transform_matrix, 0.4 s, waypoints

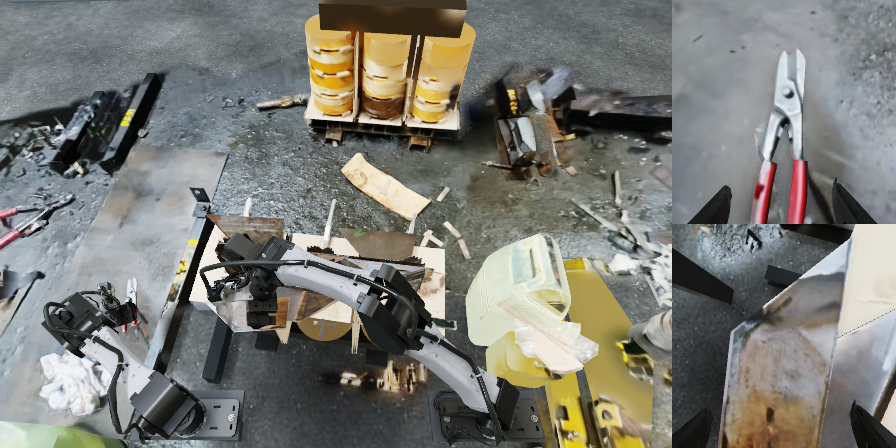R 233 198 37, -8 37 -93, 98 20 0, 91. L 362 734 -314, 60 21 -77, 32 -95 0, 65. Camera -100 -19 889, 56 3 -83, 1 -100 -3
right matrix: -0.182 0.980 -0.076 0.233 0.909 0.197 0.368 0.198 0.375 -0.003 -0.927 0.037; gripper: 0.091
left matrix: 0.727 0.325 0.605 0.362 0.249 -0.946 0.209 0.734 0.640 -0.001 -0.769 -0.314; gripper: 0.065

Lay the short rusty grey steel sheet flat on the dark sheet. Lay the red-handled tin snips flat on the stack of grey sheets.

right matrix: -0.070 0.998 -0.007 0.227 0.930 0.068 0.362 0.203 0.362 0.018 -0.932 0.013; gripper: 0.092
left matrix: 0.706 0.393 0.589 0.373 0.305 -0.920 0.248 0.739 0.639 0.005 -0.769 -0.364; gripper: 0.064
